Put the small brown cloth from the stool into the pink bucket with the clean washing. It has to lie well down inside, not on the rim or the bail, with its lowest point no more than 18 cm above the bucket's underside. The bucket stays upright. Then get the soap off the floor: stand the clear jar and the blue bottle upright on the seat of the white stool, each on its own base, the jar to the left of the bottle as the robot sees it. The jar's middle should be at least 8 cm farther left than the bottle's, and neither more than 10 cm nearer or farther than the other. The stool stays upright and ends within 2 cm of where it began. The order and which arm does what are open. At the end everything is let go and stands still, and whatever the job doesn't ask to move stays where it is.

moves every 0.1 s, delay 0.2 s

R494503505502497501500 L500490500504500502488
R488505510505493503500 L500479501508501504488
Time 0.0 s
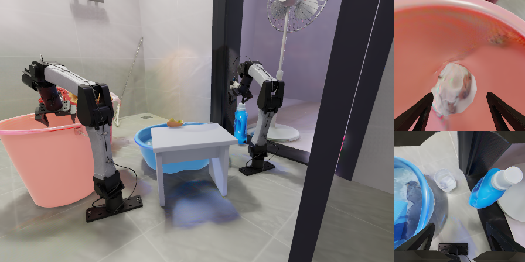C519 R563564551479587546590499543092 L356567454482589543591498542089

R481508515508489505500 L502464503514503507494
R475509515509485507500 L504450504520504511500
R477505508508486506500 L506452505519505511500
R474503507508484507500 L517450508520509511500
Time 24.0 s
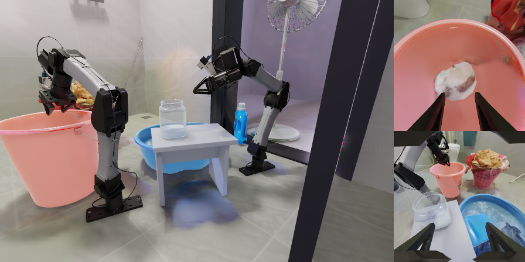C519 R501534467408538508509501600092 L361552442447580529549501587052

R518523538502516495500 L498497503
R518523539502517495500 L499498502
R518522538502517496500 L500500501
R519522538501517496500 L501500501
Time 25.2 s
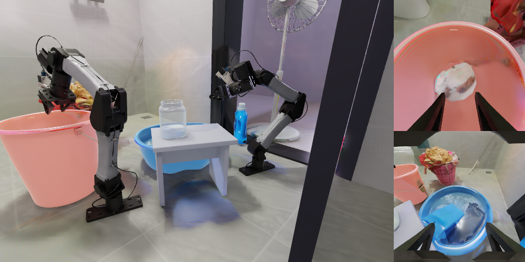C519 R527546505424535555559503580092 L360551442447580529549501587052

R519519536502518496500
R519518536502518496500
R519518535502517495500
R518520533502516494500
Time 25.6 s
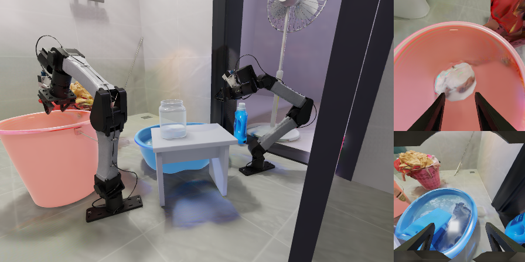C519 R535548516436532570575505566092 L360551442447580529549501587052

R517520533502515494500
R516520533501515494500
R516520533501515493500
R515521533500514493500
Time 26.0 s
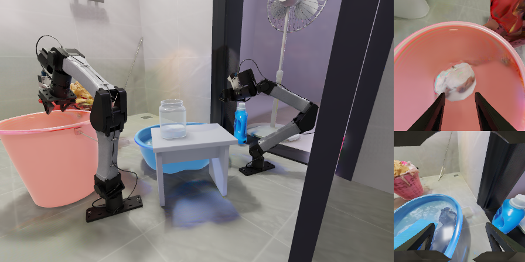C519 R545551529456528585590505544092 L360551442447580529549501587052

R516522533500515493500
R517522534499515494500
R517522535499515494500
R517522536498515493500
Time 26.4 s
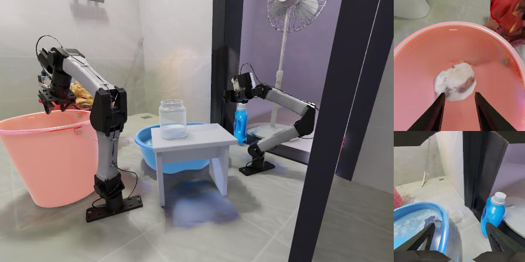C519 R552554539473525593596505526092 L360551442447580529549501587052

R515525537497515492500
R516527538496516492500
R518527538496516493500
R521526539496518493500
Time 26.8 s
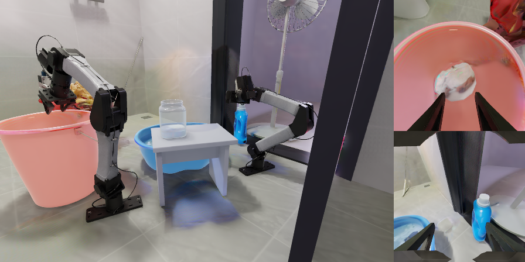C519 R560556551495521598600506504092 L360551442447580529549501587052

R523525538497518493500
R522525535496518493500
R518524526495514493500
R516522522495512494500
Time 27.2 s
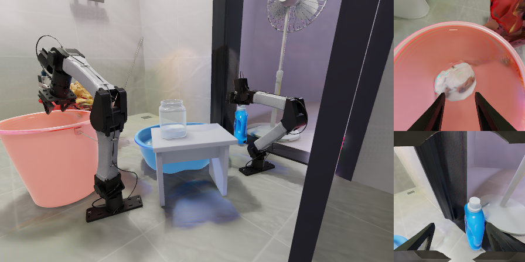C519 R566560562514520597599505485092 L360551442447580529549501587052

R515518519496511495500
R514517518496510495500
R512518517495509495500
R511517515495508496500
